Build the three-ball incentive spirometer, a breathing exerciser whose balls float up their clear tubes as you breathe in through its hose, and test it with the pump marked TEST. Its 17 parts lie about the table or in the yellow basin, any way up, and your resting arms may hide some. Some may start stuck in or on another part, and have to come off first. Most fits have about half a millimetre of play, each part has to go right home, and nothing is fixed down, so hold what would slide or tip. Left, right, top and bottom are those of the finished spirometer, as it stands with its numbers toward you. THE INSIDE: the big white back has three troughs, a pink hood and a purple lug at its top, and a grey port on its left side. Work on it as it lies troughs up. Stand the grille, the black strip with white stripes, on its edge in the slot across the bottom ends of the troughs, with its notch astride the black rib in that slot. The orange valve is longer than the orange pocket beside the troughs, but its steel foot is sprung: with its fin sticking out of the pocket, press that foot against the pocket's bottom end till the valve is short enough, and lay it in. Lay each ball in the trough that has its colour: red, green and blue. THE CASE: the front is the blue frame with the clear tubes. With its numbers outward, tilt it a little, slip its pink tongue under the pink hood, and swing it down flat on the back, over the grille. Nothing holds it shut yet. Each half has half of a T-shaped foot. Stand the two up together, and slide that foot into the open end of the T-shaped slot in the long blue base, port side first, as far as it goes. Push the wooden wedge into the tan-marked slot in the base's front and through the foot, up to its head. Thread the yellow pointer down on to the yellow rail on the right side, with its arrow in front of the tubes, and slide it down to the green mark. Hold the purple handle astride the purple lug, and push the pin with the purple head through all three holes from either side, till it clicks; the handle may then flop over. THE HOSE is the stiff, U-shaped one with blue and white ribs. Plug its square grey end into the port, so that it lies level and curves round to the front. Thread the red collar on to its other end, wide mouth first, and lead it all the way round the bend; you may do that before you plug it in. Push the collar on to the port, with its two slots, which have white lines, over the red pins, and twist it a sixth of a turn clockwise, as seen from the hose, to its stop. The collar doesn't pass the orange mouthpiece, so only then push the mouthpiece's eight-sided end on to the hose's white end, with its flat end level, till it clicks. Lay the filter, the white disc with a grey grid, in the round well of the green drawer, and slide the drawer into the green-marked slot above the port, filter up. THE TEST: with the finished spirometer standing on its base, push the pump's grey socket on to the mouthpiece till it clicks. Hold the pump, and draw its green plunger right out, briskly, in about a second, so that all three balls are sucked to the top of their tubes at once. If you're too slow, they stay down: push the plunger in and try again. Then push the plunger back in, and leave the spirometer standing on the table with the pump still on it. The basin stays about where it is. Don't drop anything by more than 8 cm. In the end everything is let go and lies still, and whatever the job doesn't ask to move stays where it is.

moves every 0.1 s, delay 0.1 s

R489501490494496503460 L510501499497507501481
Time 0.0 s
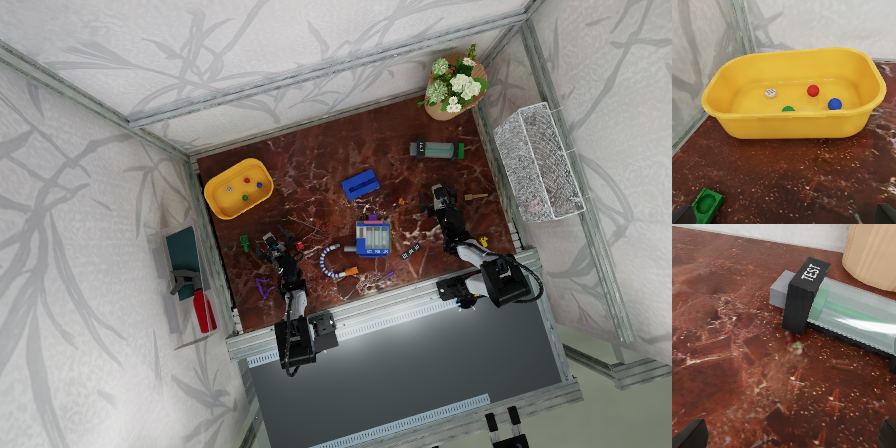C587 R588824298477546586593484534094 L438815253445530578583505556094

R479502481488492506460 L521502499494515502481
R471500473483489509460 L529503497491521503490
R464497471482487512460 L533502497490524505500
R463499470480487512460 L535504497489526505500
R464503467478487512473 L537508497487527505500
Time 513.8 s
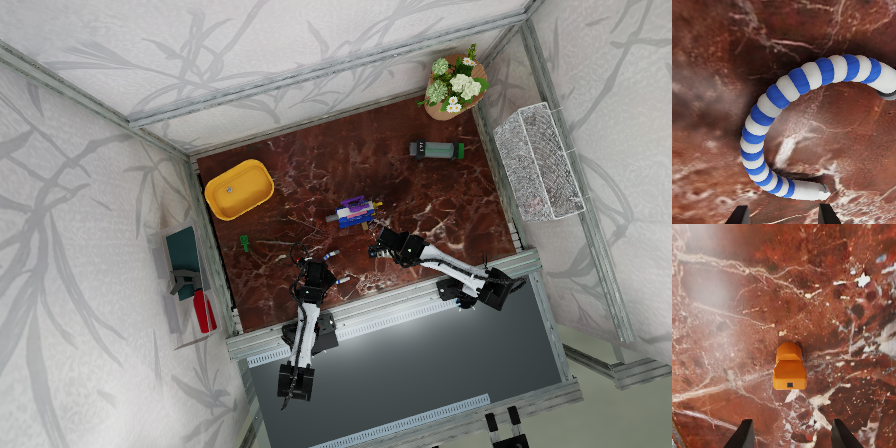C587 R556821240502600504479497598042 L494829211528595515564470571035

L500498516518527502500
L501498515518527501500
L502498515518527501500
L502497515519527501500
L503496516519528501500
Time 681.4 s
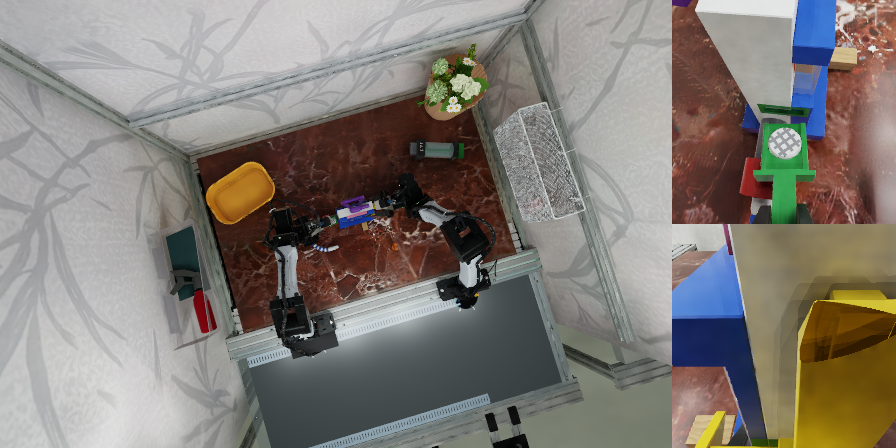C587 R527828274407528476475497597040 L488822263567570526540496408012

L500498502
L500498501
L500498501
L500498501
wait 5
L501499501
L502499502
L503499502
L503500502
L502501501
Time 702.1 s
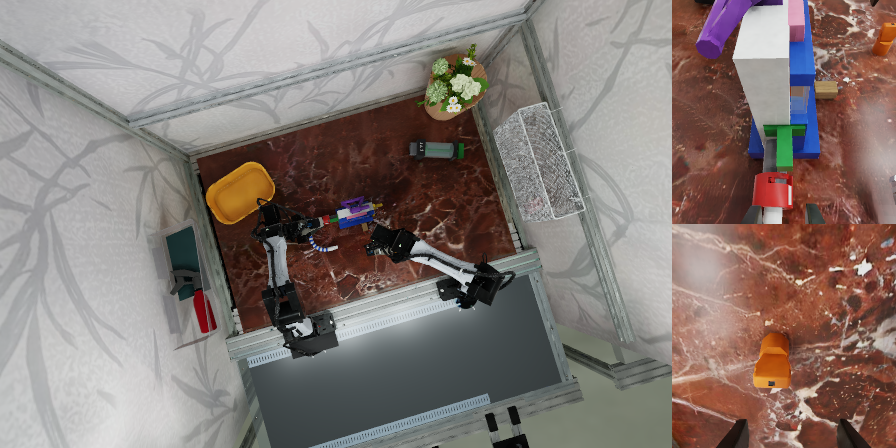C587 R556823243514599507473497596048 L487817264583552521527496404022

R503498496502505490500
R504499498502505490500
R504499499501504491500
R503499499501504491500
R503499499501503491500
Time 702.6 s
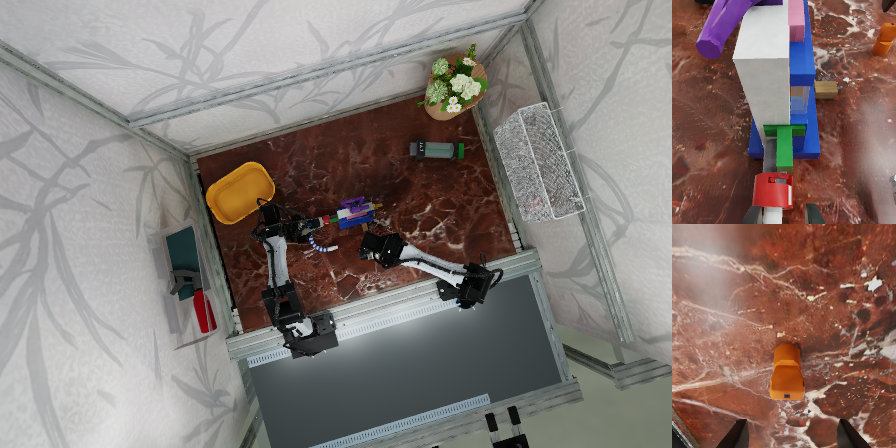C587 R553823240521597508475498597048 L487817264583552521527496404022

R505499500501503492500
R507499501501503494500
R509499503501503495500
R509499504501503495500
R509499504500502495500
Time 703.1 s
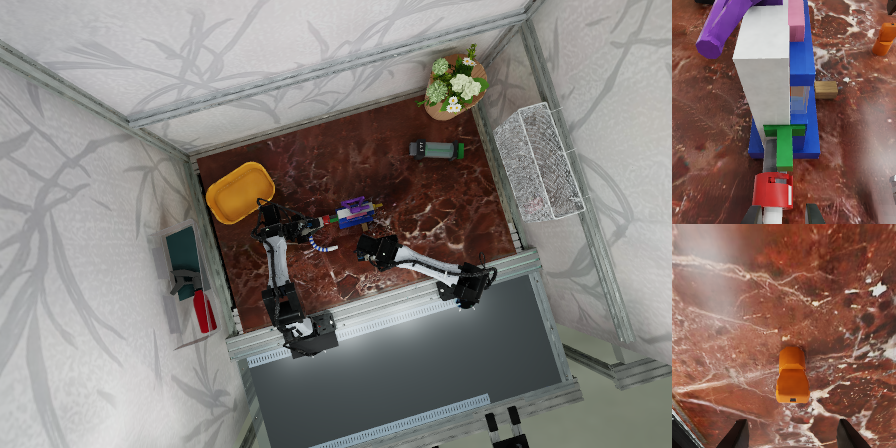C587 R552823239524597508476498597048 L487817264583552521527496404022

R508499504500502495500
R507500504500501496500
R505501503
R504500502
R502500501
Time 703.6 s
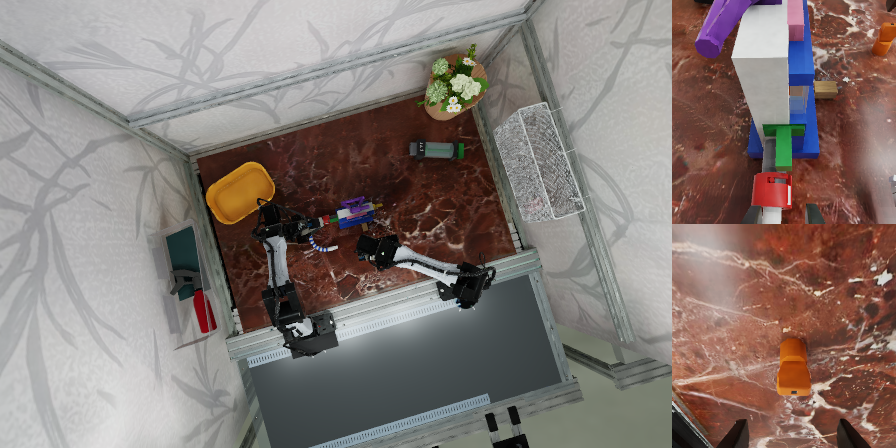C587 R554823239528596509476498597048 L487818264583552521527496404022

hold
hold
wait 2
R502509503500502501500
R504516504500503501500
R504516503
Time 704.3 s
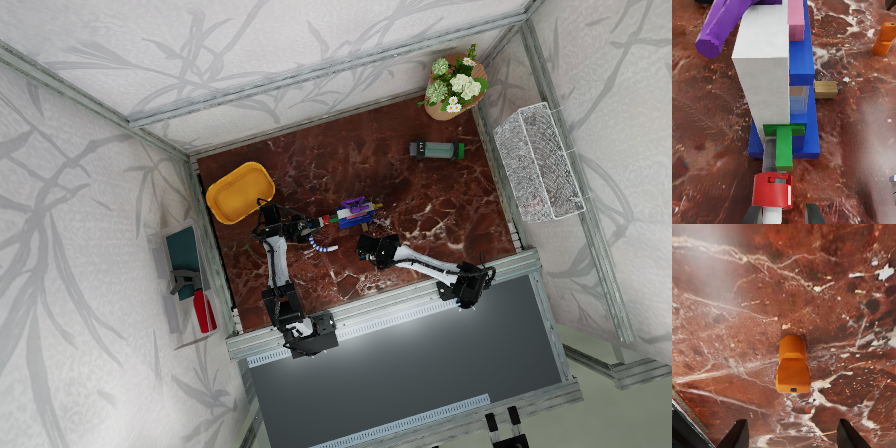C587 R554823239529595508477498597048 L487818264583552521527496404022

R504519502500502501500
R502519501501502502500
R503519501
R502517501
R500515502
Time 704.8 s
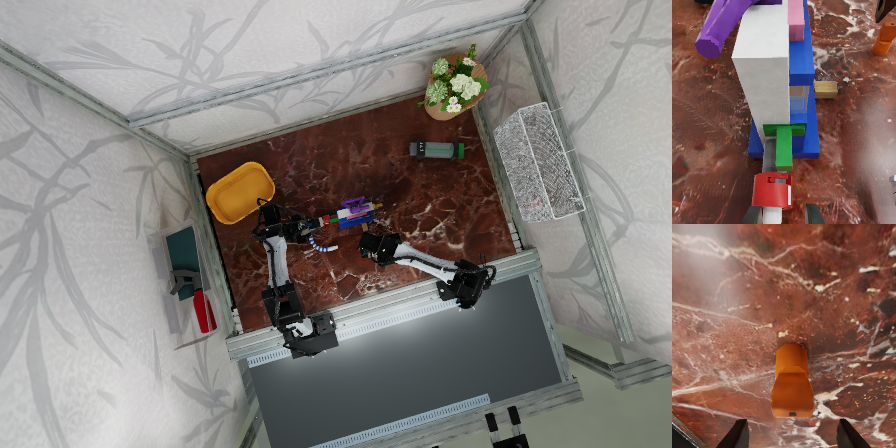C587 R557829240529595508480499598048 L487818264583552521527496404022

R500513501
R501513500
R502514500
R502514500
R502511500
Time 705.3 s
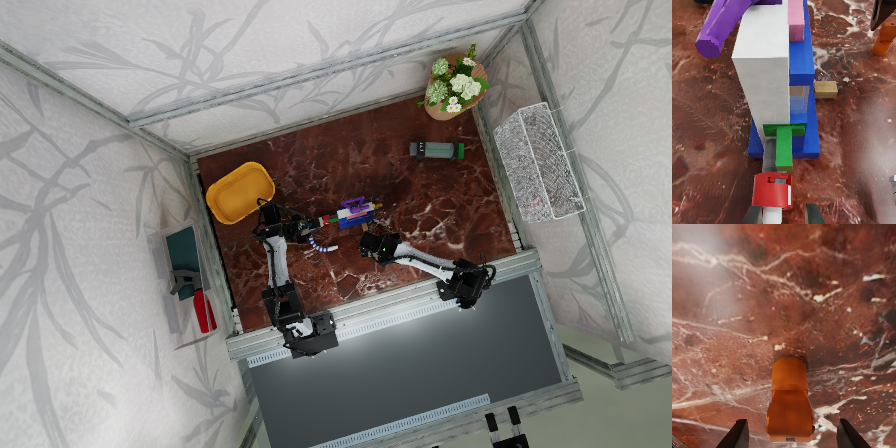C587 R557832240528596508480498598048 L487818264583552521527496404022

R501508500
R501505500
R502505500
R502505499
R502505499
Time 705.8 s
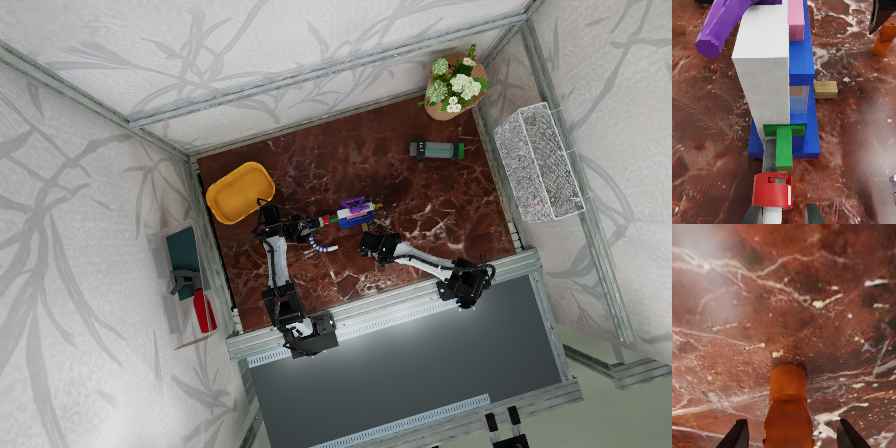C587 R557834241528596508481497598048 L487818264583552521527496404022

R501503499
hold
hold
R500500500500500500470
R501500500500500499470
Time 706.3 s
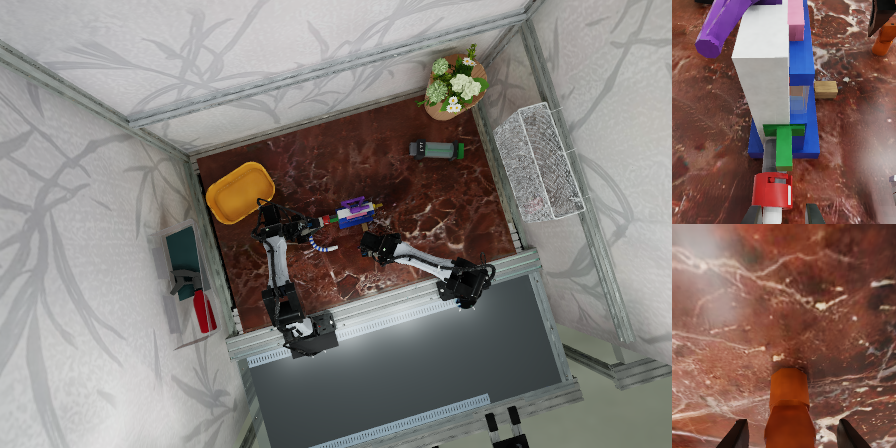C587 R557835241528596508481497598041 L487818264583552521527496404022

R501500500500500499484
R501500500500500500493
R500500500500500500493
R501500500500500500493
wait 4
R501488500 L500501498496493499506
R501475500 L500502496492486499506
R497466500499500503490 L500502495489480499500
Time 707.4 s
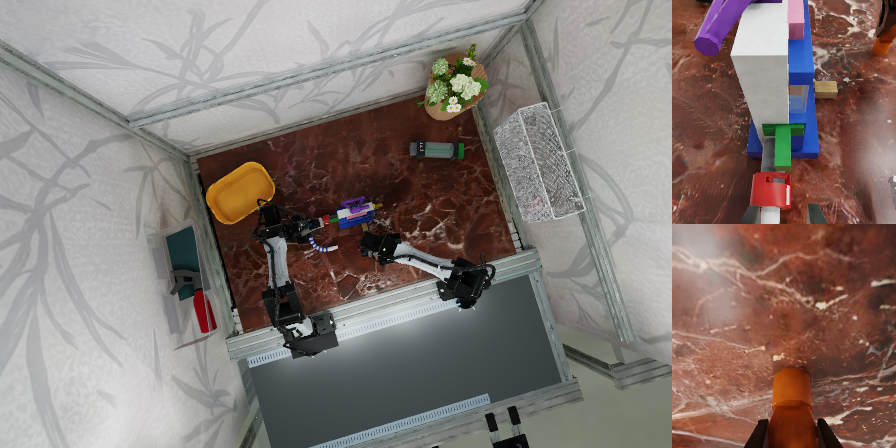C587 R558834240528596508481498598025 L487818263583552522529494404025

R490459501498500509490 L498501500488477500500
R481466502497499517490 L495503504487475501500
R475476501496498523504 L495506505486475501500
R469487500495497527500 L495508505486474501500
R465493499494496530490 L495507505486473501500
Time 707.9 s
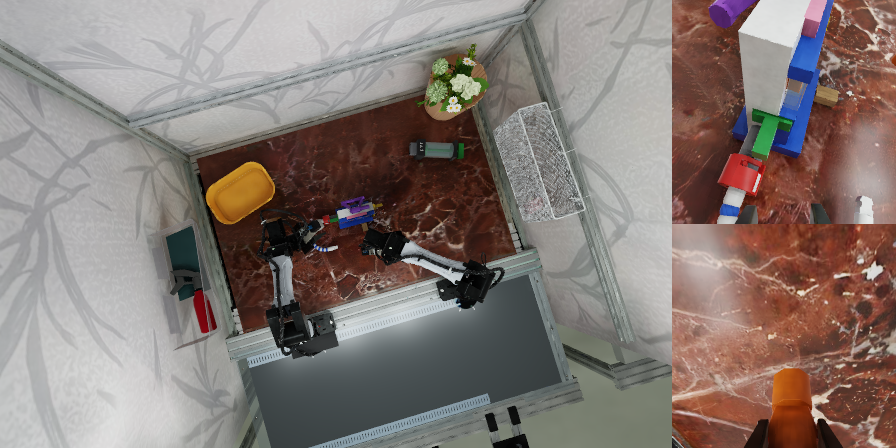C587 R555826242518598506482497598025 L488818258577554534552478418027

R461495499494496532490 L494506505486473501500
R457493501495496534490 L493505506486473502500
R454490502495495535504 L492505506486472502500
R452488503496495536500 L492507504486472502500
R451486503496495537490 L491507503486472502500
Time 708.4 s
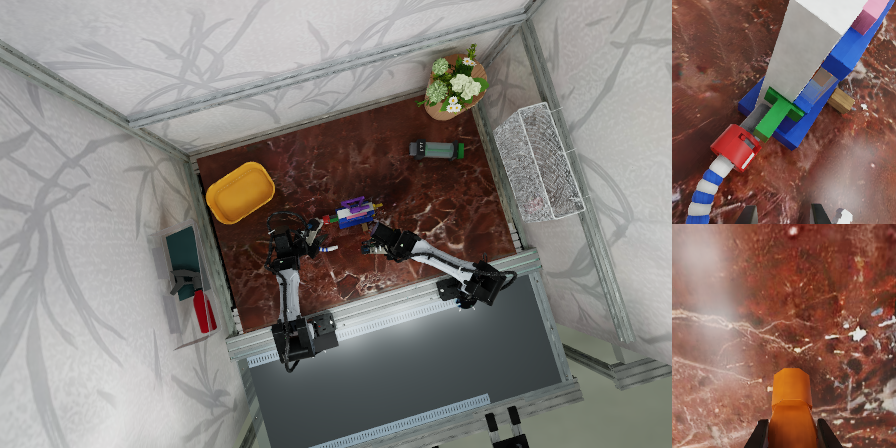C587 R547830242490599498481500598025 L488820254566561544573464441027

R451484503496495537490 L491507503487471502500
R450481503497495538490 L490506503487471502500
R450479504497495539504 L490506503487471502500
R450477504498494539500 L489506503487471502500
R449474505498494540490 L489507502486470502500
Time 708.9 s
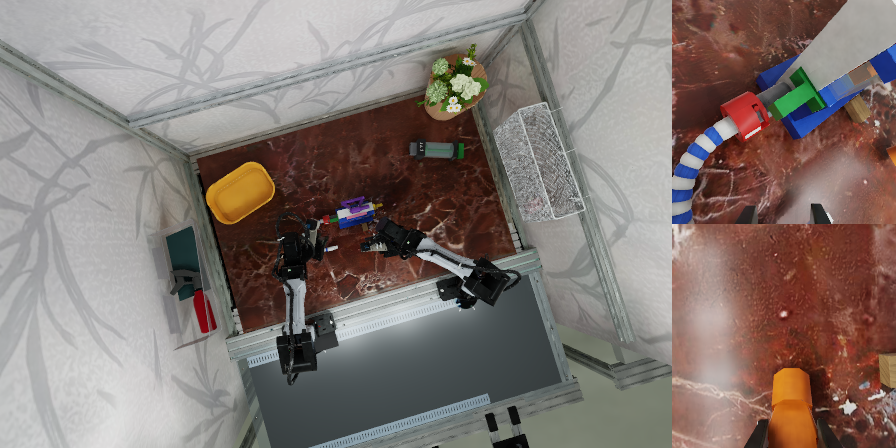C587 R537833242459591491480501598025 L489821251552570550585456472027

R449473505498494540490 L490508499486470502500
R450475505497495539490 L489508498485470502500
R452479504496495538504 L489508496485470502500
R453479503496495538500 L488508496485470502500
R453482500498495531490 L488506497485470502500
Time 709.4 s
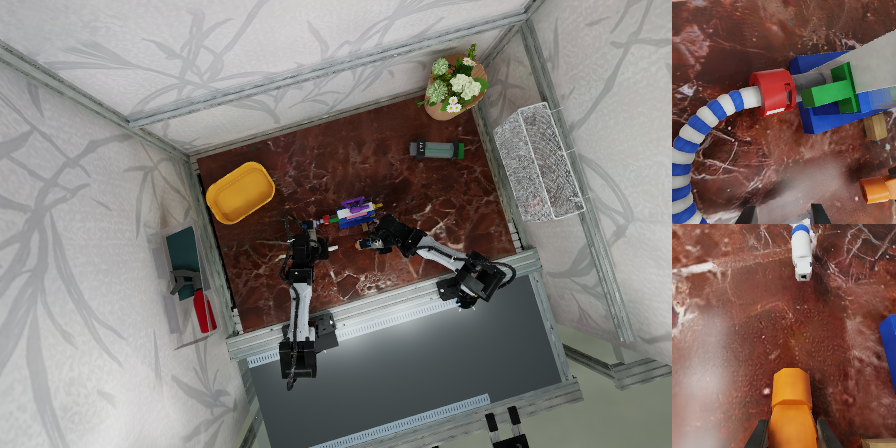C587 R525833243430570486479499598025 L489822248538579549588453508027

R453482497500495525490 L488503499487471503500
R461479497502495519490 L489499503492477503500
R470476497503496516504 L489499503492477504500
R476474498503496513500 L489500502490476503500
R481476499502496511490 L490499501489474503500
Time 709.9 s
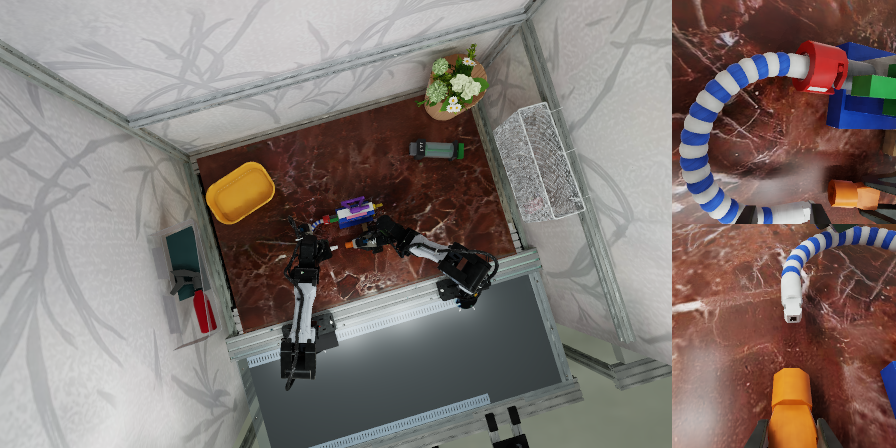C587 R517835243420558484479498598025 L489824244526586543581456538027

R483479498502496510490 L490501500488472503500
R484480497502496509490 L490506497485471504500
R484480497502496509504 L490509495484471504500
R486483498501496508500 L490508495484471504500
R491488499501497505490 L489507494484471504500
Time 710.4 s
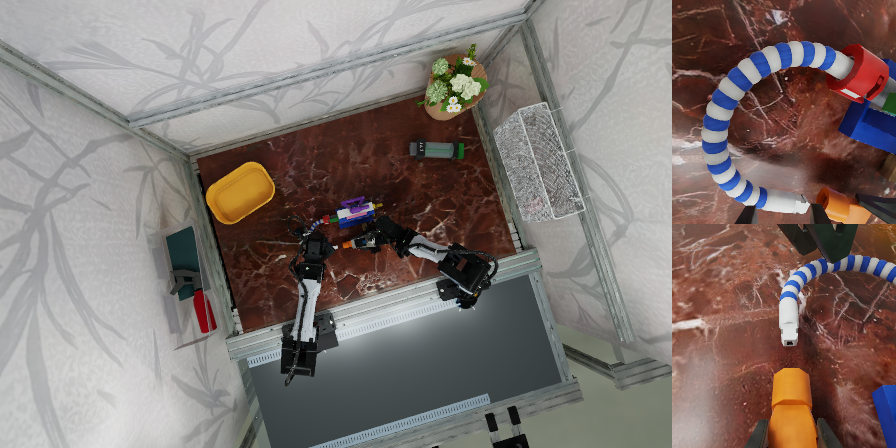C587 R514831243417553484478495597025 L490823242516592535566463566027

R496495499 L489507493484471505500
L490507492484472505500
R501502499500500500504 L490508491484472505500
R501502500 L490507491484472505500
R501502500500500499490 L490507490483472505500
